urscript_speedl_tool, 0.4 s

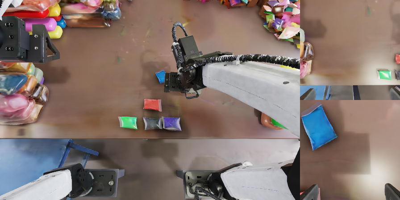R 113 481 283, -2 94 35, 100 4 -6, 84. L -259 234 222, 0 90 44, 100 0 -1, 93. Camera 549, 0 91 42, 100 0 0

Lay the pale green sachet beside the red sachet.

speedl(in_tool([0.050, 0.100, 0.008, -0.04, -0.18, 0.02]), a=5) # right
rq_move(27) # right
speedl(in_tool([0.000, 0.000, 0.000, 0.00, 0.00, 0.00]), a=5) # left
rq_move(1) # left
